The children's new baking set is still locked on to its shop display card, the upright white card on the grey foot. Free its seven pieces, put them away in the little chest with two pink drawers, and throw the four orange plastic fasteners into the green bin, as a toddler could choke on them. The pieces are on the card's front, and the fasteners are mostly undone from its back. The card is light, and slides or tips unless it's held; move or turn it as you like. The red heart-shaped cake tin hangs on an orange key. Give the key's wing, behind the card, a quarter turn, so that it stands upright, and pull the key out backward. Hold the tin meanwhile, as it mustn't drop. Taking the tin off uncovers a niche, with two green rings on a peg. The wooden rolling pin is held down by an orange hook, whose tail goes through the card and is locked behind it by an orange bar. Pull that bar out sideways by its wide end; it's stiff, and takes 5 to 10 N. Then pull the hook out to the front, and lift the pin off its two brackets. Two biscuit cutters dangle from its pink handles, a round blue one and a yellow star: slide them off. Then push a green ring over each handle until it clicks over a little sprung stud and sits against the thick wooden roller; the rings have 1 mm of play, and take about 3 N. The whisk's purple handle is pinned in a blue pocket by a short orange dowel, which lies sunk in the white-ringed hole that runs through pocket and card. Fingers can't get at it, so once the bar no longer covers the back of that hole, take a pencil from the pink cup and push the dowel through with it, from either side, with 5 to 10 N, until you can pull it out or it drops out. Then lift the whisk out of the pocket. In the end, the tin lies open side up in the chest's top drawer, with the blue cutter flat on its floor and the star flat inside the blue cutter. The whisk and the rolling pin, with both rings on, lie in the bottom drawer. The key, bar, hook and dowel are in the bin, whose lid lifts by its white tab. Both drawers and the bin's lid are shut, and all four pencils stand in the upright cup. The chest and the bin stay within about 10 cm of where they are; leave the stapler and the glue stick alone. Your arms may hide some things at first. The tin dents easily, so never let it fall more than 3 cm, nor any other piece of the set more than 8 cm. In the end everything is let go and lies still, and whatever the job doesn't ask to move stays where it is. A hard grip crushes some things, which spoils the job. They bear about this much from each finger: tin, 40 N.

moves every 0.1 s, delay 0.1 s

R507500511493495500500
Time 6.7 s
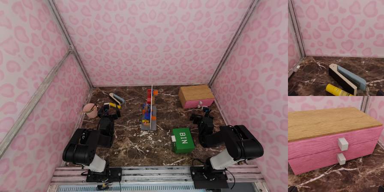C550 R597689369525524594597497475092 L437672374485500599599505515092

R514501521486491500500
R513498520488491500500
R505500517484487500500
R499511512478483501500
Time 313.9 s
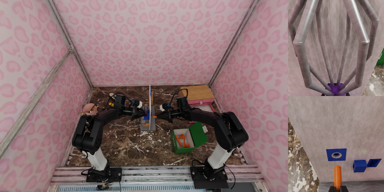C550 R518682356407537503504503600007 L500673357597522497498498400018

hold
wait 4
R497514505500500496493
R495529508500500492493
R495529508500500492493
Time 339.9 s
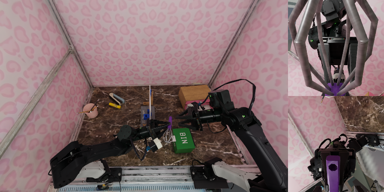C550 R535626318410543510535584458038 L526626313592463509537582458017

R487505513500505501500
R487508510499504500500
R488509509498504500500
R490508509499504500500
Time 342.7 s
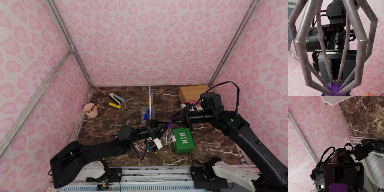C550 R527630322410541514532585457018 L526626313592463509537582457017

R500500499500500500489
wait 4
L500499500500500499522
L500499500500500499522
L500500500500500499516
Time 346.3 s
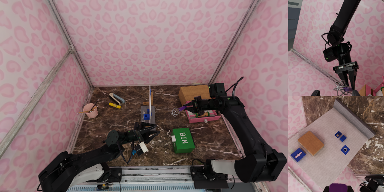C550 R556650354433565537522564427018 L512632311592463509537582457038

R528517516495506491490
R529518515494506491490
R531519515494506490490
R538522519493507488490
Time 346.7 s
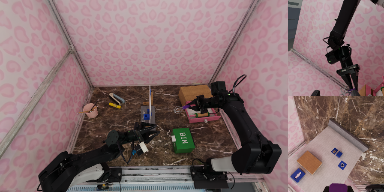C550 R565655359442572538521558421018 L512632312592463509537582457038

R530518514494505490490
R531519513493505490490
R533519512493505489490
R539523515492506488490
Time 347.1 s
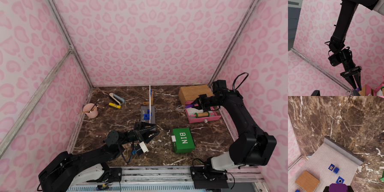C550 R574661364452580537520551416018 L512632312592463510537582457038

R531519511493505490490
R532520510492504490490
R534520511492504490490
R541524514492506488490
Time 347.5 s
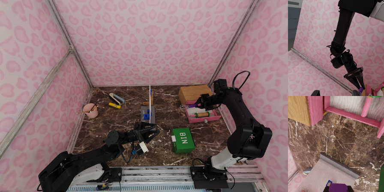C550 R583667368462586534519543412018 L512632312592463510538582458038

R533521509493504491490
R532521509493504490490
R535519512494504490490
R541522516493505489490
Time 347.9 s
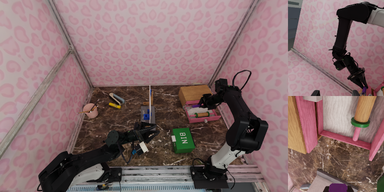C550 R592673372471591530518536408018 L512632312592463510538582458038

R534520511493504491490
R533521511494505491490
R534521512495505491490
R539521516496506490490
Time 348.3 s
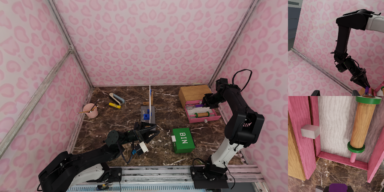C550 R601679376480594526516529406018 L512632312592463510538582458038

R535519515497505492490
R531517513497505493490
R526514512498504494490
R525512513499504494490
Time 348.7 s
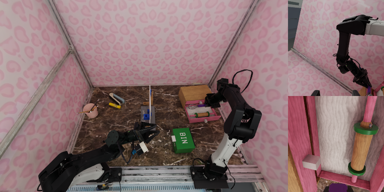C550 R609685380488596525512526404018 L512632312592463510538582458038

R523512511499504495490
R521511508499504496490
R519510507499504496490
R517509506499503497490
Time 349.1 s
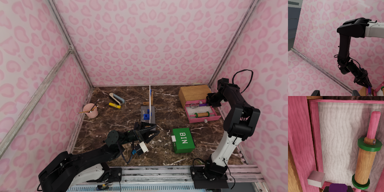C550 R614687383492596525511526404018 L512632312592463510538582458038

R516509507499503497490
R516509507499503497490
R517509506498504497490
R515508504498503498490
